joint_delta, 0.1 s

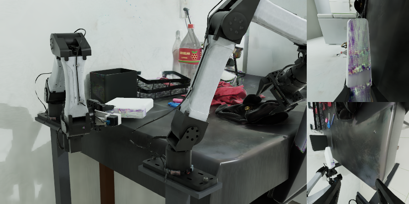R joints -28 111 88 -84 -44 -33, 324 -349 146, 14 71 -69, 2 -69 -72, 65. L joints -105 136 46 -89 -76 -89, 119 119 64, 100 -1 0, 0 0 -100, 28. Camera -608 -892 401, 65 72 -24, 74 -67 0

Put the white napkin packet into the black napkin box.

L513391507511533581472
